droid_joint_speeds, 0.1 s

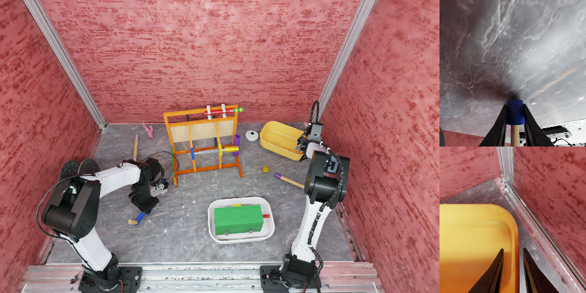R joints -17 125 87 -8 9 10, 535 -494 61, 60 -35 -72, -50 -86 0, 29. L joints -19 100 59 -59 -3 19, 238 233 25, -15 12 -98, -63 -78 1, 24. Camera -131 -60 883, 63 -1 -77, -1 -100 0

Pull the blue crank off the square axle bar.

[0.00, -0.02, -0.02, 0.01, 0.00, 0.00, 0.69, 0.00, -0.01, 0.01, -0.01, 0.00, 0.00, 0.88]
